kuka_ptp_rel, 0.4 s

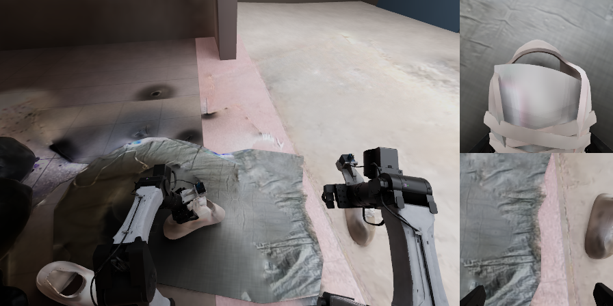R joints -13 75 95 -82 -5 -12, 271 -299 308, 47 -2 -88, -1 -100 2, 95. L joints 3 96 78 -64 30 70, 334 182 146, 16 -49 -86, -94 -33 2, 71. Camera -48 53 856, 69 -3 -72, -4 -100 0

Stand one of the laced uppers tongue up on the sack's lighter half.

L: PTP_REL {A1 -19.77, A2 1.33, A3 0.75, A4 12.62, A5 -18.59, A6 -41.93}
L: GRIP(66.4)
